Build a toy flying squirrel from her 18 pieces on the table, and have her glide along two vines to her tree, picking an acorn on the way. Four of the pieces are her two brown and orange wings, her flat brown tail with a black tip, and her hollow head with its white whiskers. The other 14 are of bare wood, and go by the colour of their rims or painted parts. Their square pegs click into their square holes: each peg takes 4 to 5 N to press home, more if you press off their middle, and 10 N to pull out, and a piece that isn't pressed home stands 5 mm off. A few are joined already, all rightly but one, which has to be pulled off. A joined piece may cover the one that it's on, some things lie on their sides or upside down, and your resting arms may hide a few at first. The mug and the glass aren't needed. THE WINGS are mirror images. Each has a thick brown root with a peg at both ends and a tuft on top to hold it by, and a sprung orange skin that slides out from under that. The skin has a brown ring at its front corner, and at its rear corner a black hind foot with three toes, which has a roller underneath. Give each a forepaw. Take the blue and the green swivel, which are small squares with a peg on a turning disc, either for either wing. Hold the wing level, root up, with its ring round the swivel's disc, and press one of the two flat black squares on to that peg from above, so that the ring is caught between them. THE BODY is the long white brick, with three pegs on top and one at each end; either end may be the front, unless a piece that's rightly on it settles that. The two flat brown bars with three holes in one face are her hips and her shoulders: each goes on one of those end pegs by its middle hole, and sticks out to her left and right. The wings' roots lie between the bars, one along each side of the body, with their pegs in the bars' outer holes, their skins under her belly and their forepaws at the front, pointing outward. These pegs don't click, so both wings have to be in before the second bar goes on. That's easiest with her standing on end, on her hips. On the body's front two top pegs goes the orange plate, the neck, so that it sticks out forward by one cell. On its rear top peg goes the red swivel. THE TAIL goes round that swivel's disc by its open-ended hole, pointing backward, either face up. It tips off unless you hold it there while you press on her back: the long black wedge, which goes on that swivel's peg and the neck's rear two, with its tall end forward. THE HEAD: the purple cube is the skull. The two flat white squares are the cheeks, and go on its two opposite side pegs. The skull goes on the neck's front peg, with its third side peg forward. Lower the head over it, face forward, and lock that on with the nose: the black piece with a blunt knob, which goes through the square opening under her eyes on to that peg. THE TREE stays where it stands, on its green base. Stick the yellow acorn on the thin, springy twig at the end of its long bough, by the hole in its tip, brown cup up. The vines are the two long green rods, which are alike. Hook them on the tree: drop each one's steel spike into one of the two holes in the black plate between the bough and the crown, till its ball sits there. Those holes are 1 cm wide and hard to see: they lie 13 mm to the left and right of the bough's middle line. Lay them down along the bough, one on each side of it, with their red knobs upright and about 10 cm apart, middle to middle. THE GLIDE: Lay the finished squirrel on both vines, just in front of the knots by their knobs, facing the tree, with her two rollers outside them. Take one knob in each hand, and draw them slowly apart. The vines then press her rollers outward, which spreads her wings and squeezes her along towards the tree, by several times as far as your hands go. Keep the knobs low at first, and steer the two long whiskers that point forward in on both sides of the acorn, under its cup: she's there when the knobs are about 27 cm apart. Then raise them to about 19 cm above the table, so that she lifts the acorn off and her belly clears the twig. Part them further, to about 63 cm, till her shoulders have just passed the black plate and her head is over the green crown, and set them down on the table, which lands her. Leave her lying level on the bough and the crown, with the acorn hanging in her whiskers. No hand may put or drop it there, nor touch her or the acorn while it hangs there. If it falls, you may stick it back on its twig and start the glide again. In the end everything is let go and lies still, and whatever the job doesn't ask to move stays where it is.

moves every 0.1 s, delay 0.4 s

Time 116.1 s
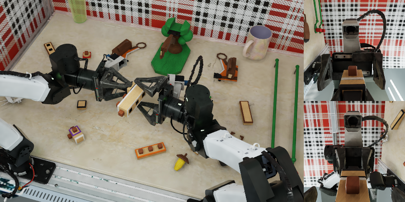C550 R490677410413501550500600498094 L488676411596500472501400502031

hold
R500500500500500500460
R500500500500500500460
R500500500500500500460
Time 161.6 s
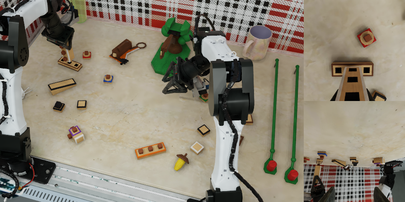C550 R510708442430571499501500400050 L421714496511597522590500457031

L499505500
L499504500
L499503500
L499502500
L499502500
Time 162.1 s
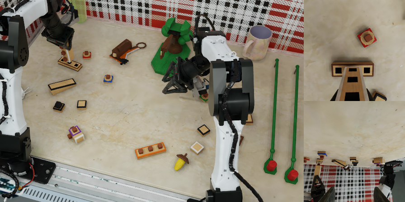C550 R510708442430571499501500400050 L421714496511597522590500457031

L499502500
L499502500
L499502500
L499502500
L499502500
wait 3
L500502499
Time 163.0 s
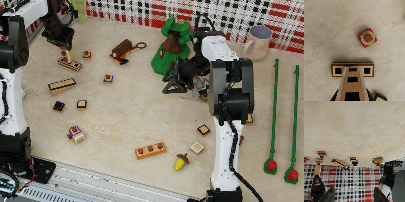C550 R510708442430571499501500400050 L421715496511597522590500457031

L500503499
L500503499
L500503500
L500504500
L500505500
L499517492495501501490
L497527486491501502490
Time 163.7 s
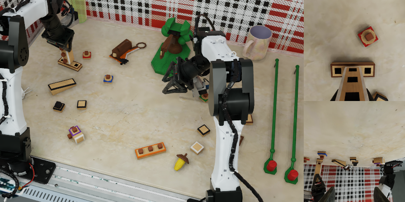C550 R510708442430571499501500400050 L421716496510597522590500457031

L497527485491501502490
L496534478487500503490
L494541471483500504490
L494544468481500504490
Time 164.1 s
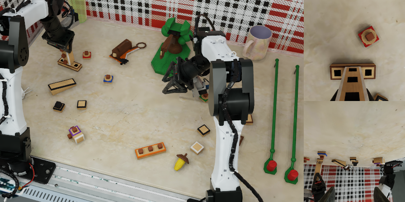C550 R510708442430571499501500400050 L421718495510597522590500457031

L494547465480500504490
L493547466479500504490
L494546466479500504490
L496532477486500503490
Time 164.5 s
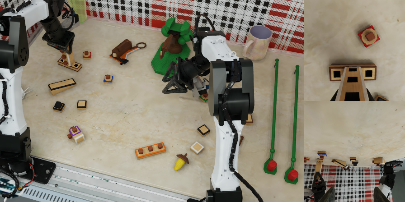C550 R510708442430571499501500400050 L421719495510597522590500457031

L498518488492500501490
L500509495496500500490
L501499501500501500490
hold
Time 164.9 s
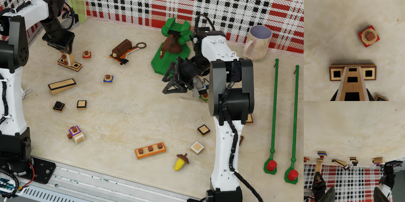C550 R510708442430571499501500400050 L421719495510597522590500457031

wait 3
R512502505509496495500 L500501500500500500523
R524503510518491491500 L501501500500500500523
R543506518527483481500 L500496499500500500521
R557508523532476471500 L499491498
R565507526534471464500 L498478495
R568509526533468459500 L497464493
R571514524531468456500 L496450491
R572515525530467455500 L496442489
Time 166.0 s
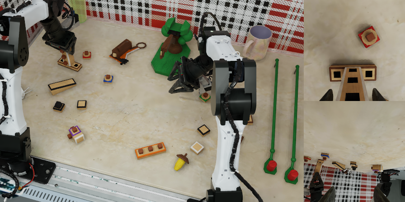C550 R518710445435576505509514401050 L421719496511597522590500457053

R574512529532467454500 L504453469498496500500
R575508531533467454500 L512465451495491501500
R575501534535467454500 L520483434492486501500
R575495540537467453500 L527498427490482501500
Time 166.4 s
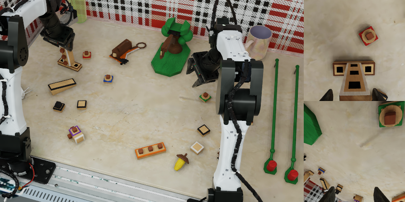C550 R536712453461590518544535417050 L420712496510597522590500457053

R567493543535470457500 L529508426489480501500
R559492545533473461500 L527510430490477502500
R541494544526481470500 L524509433491475502500
R527497541520487478500 L524508434492474502500
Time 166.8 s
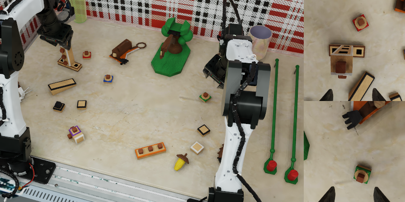C550 R557719458487593535578531446050 L423705483508598518593499464053

R515500534514493486500 L522509439493475502500
R510508525508497491500 L520511444493476502500
R507506517505499494500 L512515462496481501500
R506500513505500495500 L506519477498485501500
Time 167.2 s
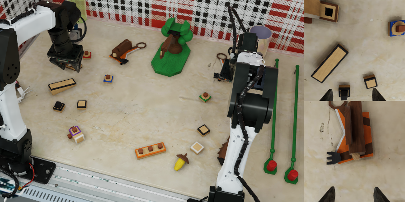C550 R572720466502583556595516473050 L433711461503600506598498479053

R506496512505501495500 L503515490500490500500
R506495512505501496500 L502510497501493499500
R505496511505501496500 L502503499502496499500
R505496511504501496500 L501500498501497500500
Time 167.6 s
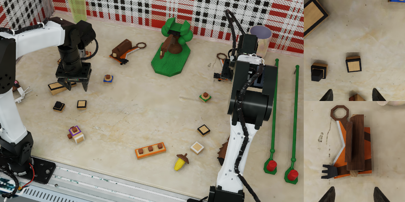C550 R574723471504580560597511479050 L439717444500600498600500496053

R505496511504501496500 L501498496
R505496511504501496500 L499497495
R505496510504501496500 L499497495
R505496510504501496500 L499497494
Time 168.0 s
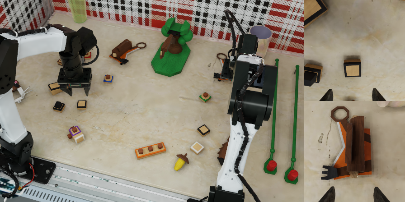C550 R574723471504579561597511479050 L440721444501600500600499502053

R504497509504501497500 L499497494
R504498509503501497500 L498497494
R503498508503501497500 L498497494
R503498508503501497500 L499497494
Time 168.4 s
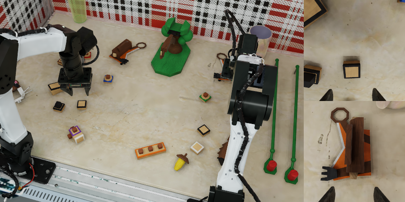C550 R574722472504579561597510479050 L440722444501600500600499503053

R503498507503501498500 L498497494
R503498507503501498500 L498497494
R503498507503501498500 L499497494
R503498507503501498500 L499497494
R503498507503501498500 L498497494
R502499507503501498500 L498497494
R502499506502501498500 L498497494
R502500504 L498497494
R502500503 L498497494
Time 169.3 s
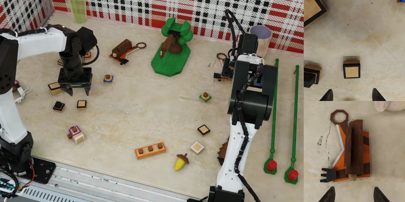C550 R575722472505578562597510479050 L440722444501600500600499503053

R502499503 L498497494
R501499503 L498497494
R501499503 L499498495
R501499502 L499498497
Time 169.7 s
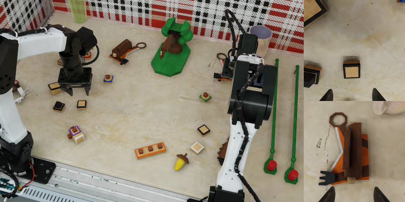C550 R575722473506578563597509479050 L440722444501600500600499503053

R501499502 L499499498
hold
hold
R500499502
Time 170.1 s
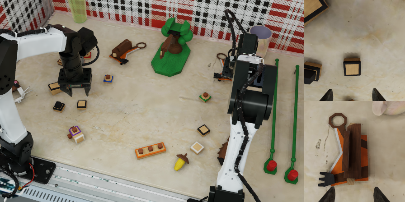C550 R575722474507577563597509479050 L440721443500600500600500504053

R500502504 L499504500
R500504507 L499507501
R500510513 L500516502500499500500
R499514516 L502521505
R498512513 L503520507
R497511511 L503521508
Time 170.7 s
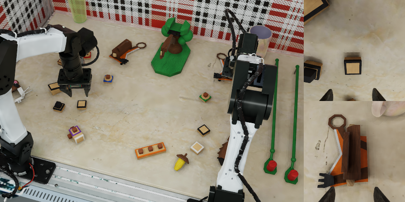C550 R576722474507577563597508478050 L439721442500600499600500504053

R496507510 L503520508
R497505512 L503520507
R497504508 L502516506
R497505506 L503514506
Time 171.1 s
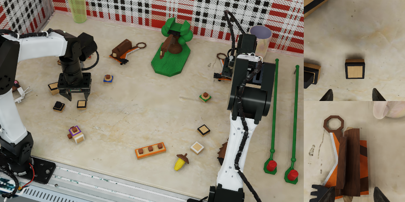C550 R577727478508578563597508478050 L439726442499600498600501505053

R497505506 L502513506
R497506507 L502515505
R496506506 L501515504
R496505505 L501513504
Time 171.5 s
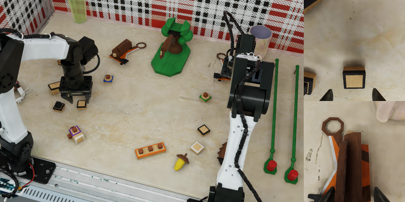C550 R577729481508577563597508479050 L439730442500600499600500505053

R496504505 L501512505
R496502504 L502510505
R496501502 L501509504
R496501501 L501508503
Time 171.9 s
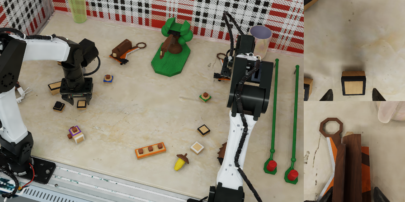C550 R577730482508577563597508479050 L439732442500600499600500505053

R496501501 L500507503
R496501501 L500507503
R496501501 L500507502
R496501501 L500507502
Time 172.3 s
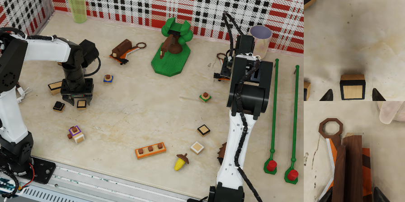C550 R577731483508577563597508479050 L439733443500600500600500505053

R496501501 L500507502
R497500500 L500506503
L500506503
L500505502
L501504502
L500504502
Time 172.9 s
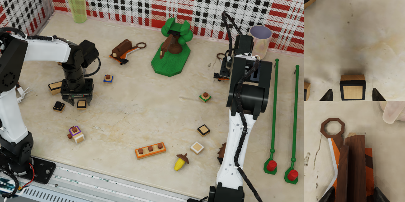C550 R576731483507577563597508479050 L439733443500600500600500505053

L500504502
L500504502
L500504502
L500504502
L500504502
L500502502
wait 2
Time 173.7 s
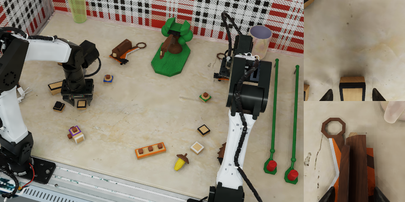C550 R576731483507577563597508478050 L440734443500600499600500505053

hold
R501500500501500500460 L501500501500500499460
R501500500501500500460 L501500500500500499460
R501500499501500500468 L501500500500500499465
